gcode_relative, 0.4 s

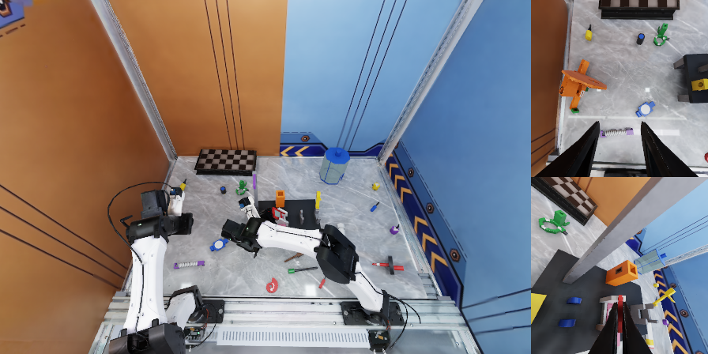R 318 50 151, 87 -33 -36, 3 -70 72, 5. L 242 349 202, 54 -1 -84, -1 -100 1, 54. Camera -131 52 897, 64 1 -77, 1 -100 -1

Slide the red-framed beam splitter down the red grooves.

T1 G91 G1 X0.4 Y-7.0 Z-6.9 A0.0 B0.0 C0.0 S0.0
T2 G91 G1 X0.0 Y0.0 Z0.0 A0.0 B0.0 C0.0 S52.7
